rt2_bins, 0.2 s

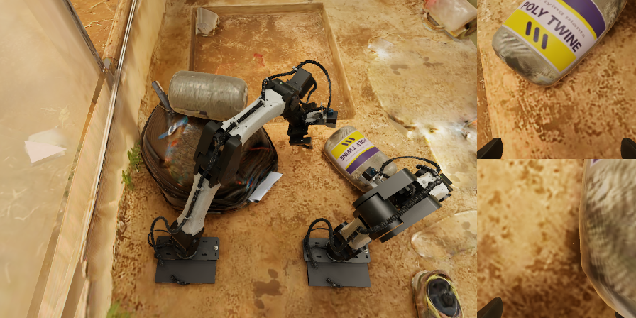R 149 -352 51, 29 31 -90, 66 -75 -5, 94. L 335 -160 162, -5 -58 -81, -97 21 -9, 94. Camera -195 48 957, 48 3 -88, 2 -100 -2

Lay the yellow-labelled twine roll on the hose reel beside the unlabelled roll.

0 128 127 128 128 128 128 1 128 128 128 128 128 128 1
